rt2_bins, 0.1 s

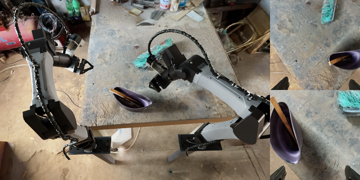R 254 -64 203, 34 37 -86, 74 -67 0, 92. L 310 274 273, 43 -51 -75, -58 -79 20, 92. Camera -160 45 839, 50 0 -87, -3 -100 -1

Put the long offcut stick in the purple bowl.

0 128 128 128 128 128 128 0 128 128 128 128 128 128 0
